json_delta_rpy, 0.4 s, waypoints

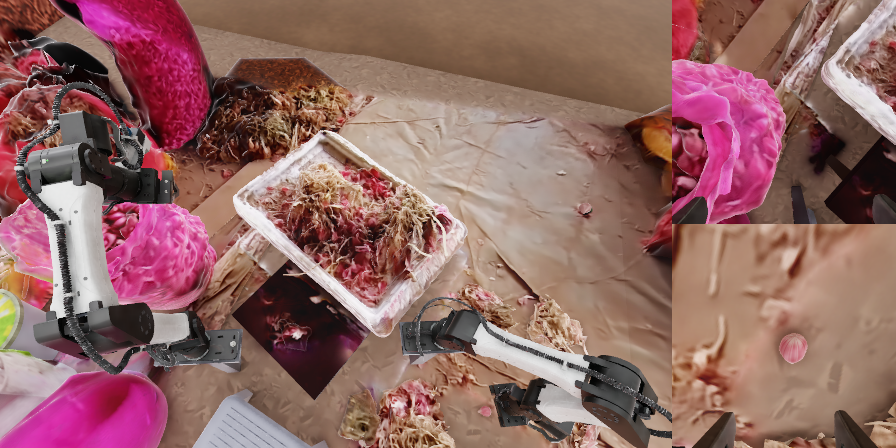R -158 -510 114, -2 -2 -100, -100 -4 2, 57. L 269 347 650, 46 -2 -89, -3 -100 1, 94. Camera -174 -36 1244, 50 -1 -86, -4 -100 -1

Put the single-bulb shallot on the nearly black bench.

{"right": {"position": {"x": -12.4, "y": -0.9, "z": -23.2}, "rotation": {"roll": 0.0, "pitch": -0.8, "yaw": 6.6}, "grip": 0.61}, "left": {"position": {"x": 0.0, "y": -0.1, "z": 0.1}}}
